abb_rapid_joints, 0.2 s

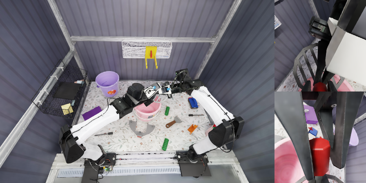R joints 18 89 89 -51 -54 -84, 314 -65 325, 12 89 -44, 80 17 57, 8. L joints -51 79 75 -12 0 22, 288 -44 359, 61 -74 -29, -79 -51 -35, 23. Camera -141 71 878, 64 -2 -76, -2 -100 1
T_ROB_R: MoveAbsJ [18.1,89.0,89.3,-51.0,-53.9,-84.4], vmax, fine, tool0;
T_ROB_R: g_MoveTo 7.9;
T_ROB_L: MoveAbsJ [-51.5,79.1,74.5,-12.4,-0.4,21.6], vmax, fine, tool0;
T_ROB_L: g_MoveTo 23.3;

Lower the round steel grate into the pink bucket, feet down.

T_ROB_R: g_MoveTo 0.0;
T_ROB_L: MoveAbsJ [-51.5,79.1,74.5,-12.4,-0.3,21.6], vmax, fine, tool0;
T_ROB_L: g_MoveTo 0.0;
